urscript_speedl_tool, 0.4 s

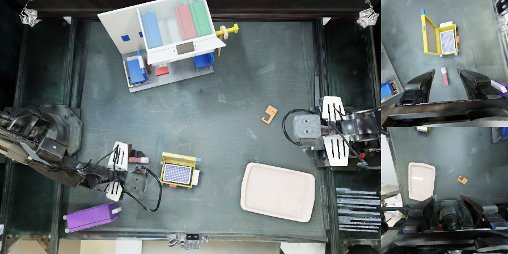R 280 662 88, -30 95 1, 1 -1 100, 63. L -153 780 15, 50 86 8, -19 20 -96, 58. Camera 867, -1 99 17, 100 1 0

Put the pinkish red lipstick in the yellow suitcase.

speedl(in_tool([0.000, 0.000, 0.000, 0.00, 0.00, 0.00]), a=5) # right
rq_move(0) # right
speedl(in_tool([-0.074, -0.033, -0.004, -0.25, -0.89, -0.27]), a=5) # left
rq_move(85) # left
